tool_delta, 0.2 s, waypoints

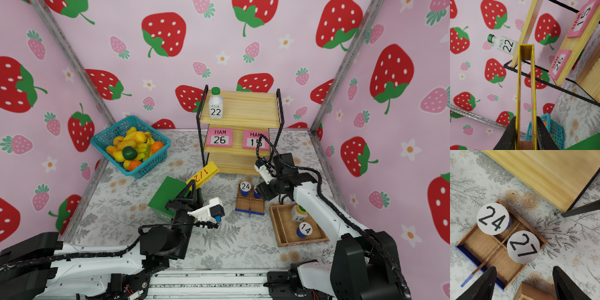R 159 691 368, -25 87 41, 85 -1 53, 59. L -97 515 284, 18 -12 98, 36 93 5, 17. Camera 791, 0 77 63, 100 0 0

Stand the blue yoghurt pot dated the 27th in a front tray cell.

R500500500500500500501 L518485499503509492483
